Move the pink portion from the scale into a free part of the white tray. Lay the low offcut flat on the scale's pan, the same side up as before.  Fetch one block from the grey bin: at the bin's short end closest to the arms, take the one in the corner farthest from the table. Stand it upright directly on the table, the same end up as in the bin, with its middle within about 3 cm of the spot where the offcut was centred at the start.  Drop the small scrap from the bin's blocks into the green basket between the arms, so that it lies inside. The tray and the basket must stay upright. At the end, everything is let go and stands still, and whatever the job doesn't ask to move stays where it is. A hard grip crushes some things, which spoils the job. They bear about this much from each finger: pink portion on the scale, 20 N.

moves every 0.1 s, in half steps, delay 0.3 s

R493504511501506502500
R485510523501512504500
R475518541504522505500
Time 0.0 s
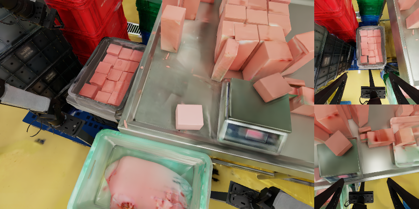C565 R629611296520588543591500458095 L402610386515588545593503464095

R467526555505530509500
R468530563505538509500
R474530567508546510500
R474530567510550509500
R475528567511552507500
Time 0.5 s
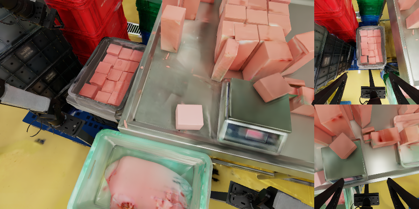C565 R623614302520588543588503453095 L402610386515588545593503464095

R474526567513552506500
R475526567513552506500
R475526567515550505500
R478524561512548504500
R488514547511538502500
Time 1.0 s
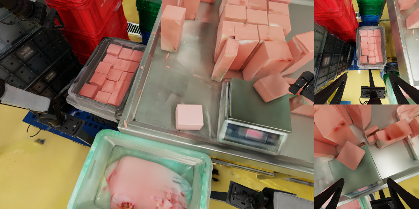C565 R614620316524588541575510435095 L402610386515588545593503464095

R491506539513534500500
R494496536514532497500
R492492535514528497500
R493494532512524498500
R498496524508520497500
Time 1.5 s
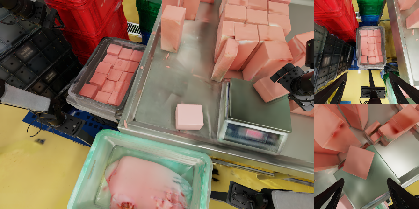C565 R609627325529588538559515421095 L402610386515588545593503464095

R499494522508516497500
R499492520507514495500
R498494518507514495500
R496494518507514495500
R498494518505512496500
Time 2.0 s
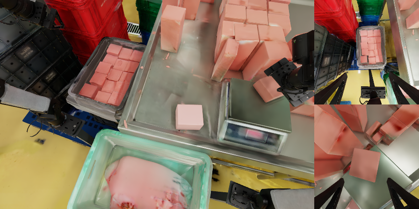C565 R606628330532587538550519415095 L402610386515588545593503464095

R501492515505510496500
R503490509504506494500
R504490505502506495500
R504490505502504495500
R503490503502504495500
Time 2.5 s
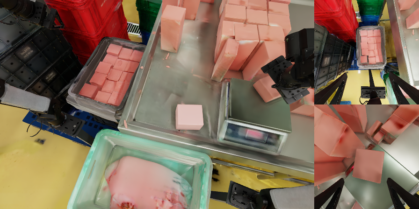C565 R605629332533586538546520413095 L402610386515588545593503464095

R503492503502502495500
R503494501
R503496501
R503498501
hold
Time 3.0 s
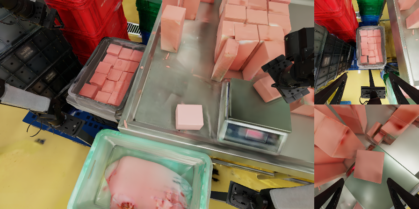C565 R605628333535586538545521413095 L402610386515588545593503464095

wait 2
R503506501
R504510500
R507514502
R510520498
R512526498496502500500
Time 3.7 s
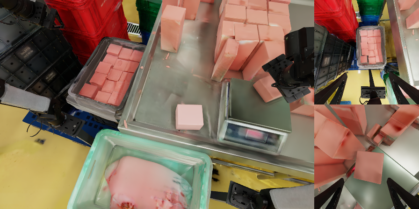C565 R606627333536585539544521413095 L402610386515588545593503464095

R511526496
R514526497
R518530496
R517528494
R518526496
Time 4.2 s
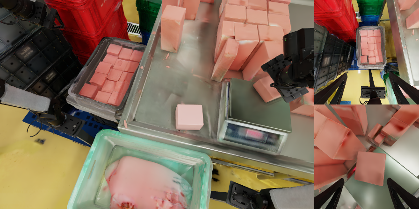C565 R605629334536584540544522413095 L402610386515588545593503464095

R516526496
R515526494
R513526495
R512524498
R511522496
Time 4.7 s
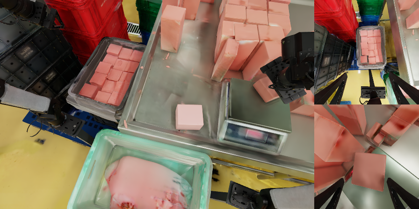C565 R607632334537585539543521412095 L402610386515588545593503464095

R509520501
R508520504
R507518506
R505522507
R503522509
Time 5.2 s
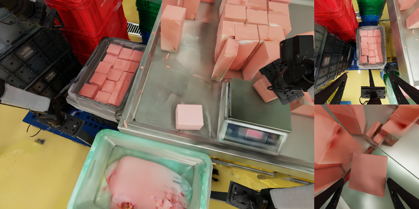C565 R608635335537584539543521412095 L402610386515588545593503464095

R503520509
R503520509494500500500
R504520511493502498500
R505514509494502500500
R507512508493504498500
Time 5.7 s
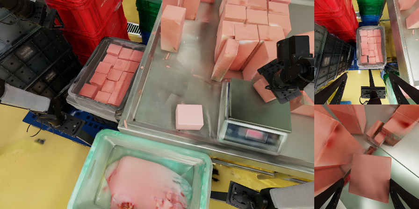C565 R608638337537585537543520412095 L402610386515588545593503464095

R507512506491506499500
R508514505490508497500
R510518503488510496500
R508520499488510496500
R509520495486510497500
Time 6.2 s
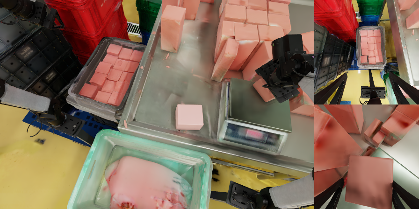C565 R609640338540586531542513410095 L402610386515588545593503464095

R505514492490506497500
R507514489489506498500
R508514486488506496500
R506512487489506498500
R507514485489506498500
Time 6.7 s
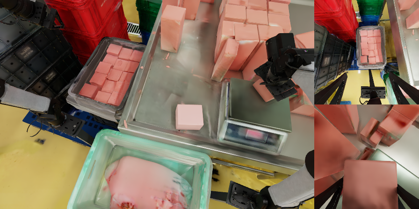C565 R611643339544587524537507407095 L402610386515588545593503464095

R506512483489506498500
R507508485490504497500
R506506487490502497500
R504504488493502498495
R504504488493502498495
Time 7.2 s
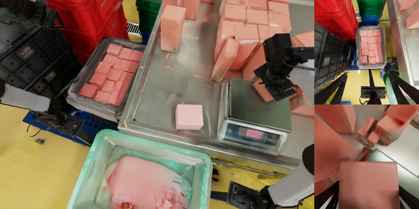C565 R611645338545587519534503406095 L402610386515588545593503464095

R504504488494502500494
R502504489494500500494
R503504490496500500494
R502502493497500499494
R502496495
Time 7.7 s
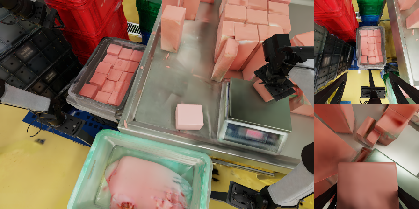C565 R612645338546587517534501406088 L402610386515588545593503464095

R502490495
R502488495
R502482495497500499507
R503476497
R501474497
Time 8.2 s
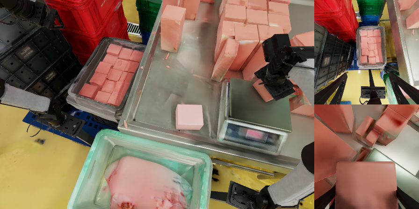C565 R612645337546587517534500406084 L402610386515588545593503464095

R502470499
R503464501
R502462506508500499500
R501462508510500498500
R502462506508500499500
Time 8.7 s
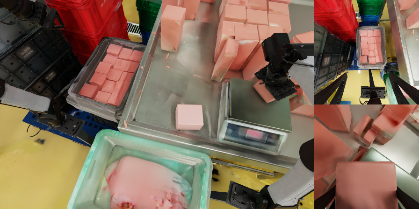C565 R612645336546588512534495406084 L402610386515588545593503464095

R502464506508500499500
R503468508508500499500
R501474508508500499500
R503478508508500499500
R501480508508500499500
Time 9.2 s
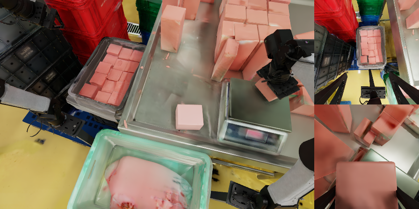C565 R612641336546588512534496406084 L402610386515588545593503464095

R501478508510500498500
R501478508511500500500
R501478508511500500500
R501480508508500499500
R502480506508500499500
R501484504506500500500
R502490499
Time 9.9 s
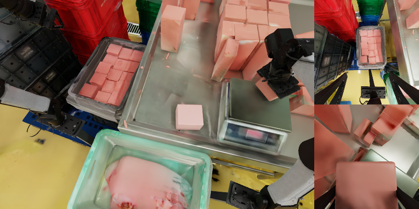C565 R612641336546588512534496406084 L402610386515588545593503464095

R501492497
R501492497
R501492497
R501494497
hold
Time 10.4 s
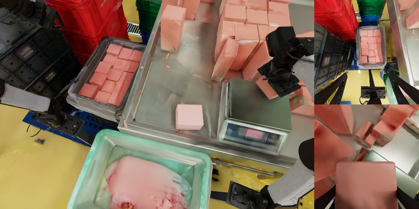C565 R612640337546588515534498406084 L402610386515588545593503464095

hold
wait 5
R511502490500498500500
R519502482500494500500
R537502467500490500500
R553502459500486500500
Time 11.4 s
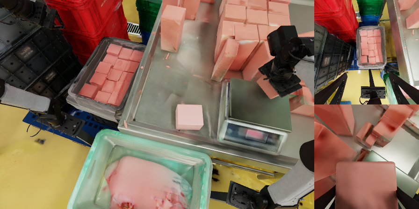C565 R612638337546587516534499406084 L402610386515588545593503464095

R564504455500482500500
R563506458501476502500
R559508463501472504500
R559510468501470504500
R558510472501468504500
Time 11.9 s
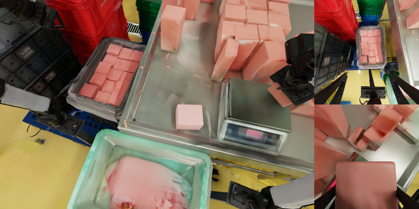C565 R621638327547587517537498407084 L402610386515588545593503464095

R558510472503468503500
R557510475503466503500
R558510477505466502500
R560512482506466504500
R561514486508466504500
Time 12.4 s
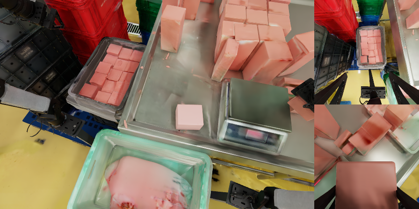C565 R636638315544587520546497411084 L402610386515588545593503464095

R562516490508466504500
R564516494510466503500
R565514497510466503500
R568516500511466502500
R572520504511466500500
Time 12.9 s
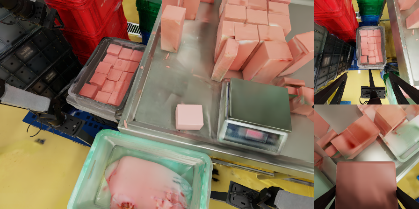C565 R650640304541589523555496417084 L402610386515588545593503464095

R575528507511466502500
R576536510510466503500
R579536513511468502500
R583530518515468501500
R589520523516470498500
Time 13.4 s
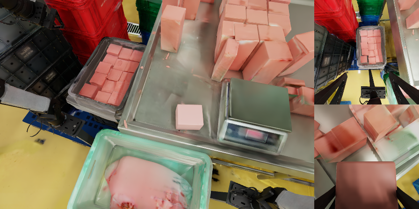C565 R664642295538589525563495422084 L402610386515588545593503464095

R594514523518472496500
R594516523519472495500
R592520519518472496500
R592524517518472498500
R591524516518472498500
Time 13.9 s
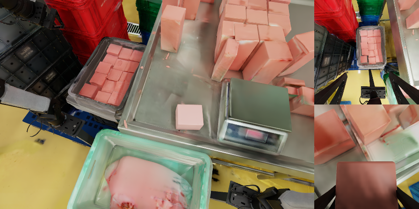C565 R679649289533591527570496428084 L402610386515588545593503464095

R591524516518472498500
R588526514518474498500
R584528514519474499500
R575540513518474502500
R565548514517476505500
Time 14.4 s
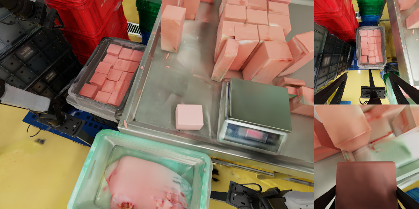C565 R697654284532590529575495434084 L402610386515588545593503464095

R542542521517478505500
R525546527517482505500
R516546532518484504500
R515538535520486503500
R519542534520488501500
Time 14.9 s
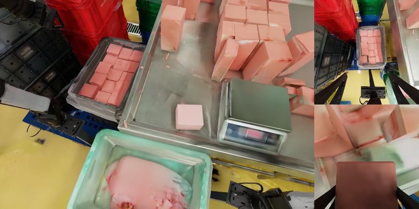C565 R710661281530590531579494439084 L402610386515588545593503464095

R516542532520488501500
R515542531520490501500
R510540528520490503500
R506544528518490504500
R501546527519490506500
